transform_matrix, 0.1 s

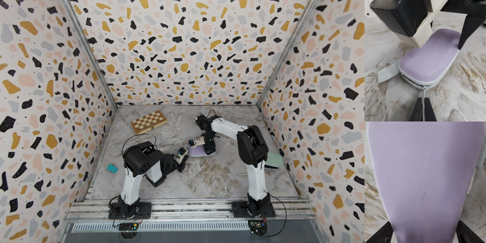R 334 -109 41, -5 -4 -100, 99 10 -5, 78. L 277 20 29, 61 -72 -33, -75 -66 4, 3. Camera -145 62 870, 64 -2 -77, -1 -100 1
right matrix: -0.101 0.994 -0.049 0.334 0.994 0.099 -0.035 -0.109 -0.030 -0.053 -0.998 0.041; gripper: 0.078
left matrix: 0.246 -0.752 0.612 0.277 -0.230 -0.658 -0.717 0.020 0.942 0.036 -0.334 0.029; gripper: 0.003

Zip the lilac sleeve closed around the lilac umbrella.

right matrix: -0.368 0.925 -0.098 0.325 0.929 0.361 -0.083 -0.124 -0.041 -0.121 -0.992 0.036; gripper: 0.038
left matrix: 0.250 -0.722 0.645 0.276 -0.253 -0.692 -0.676 0.038 0.935 0.005 -0.355 0.028; gripper: 0.000
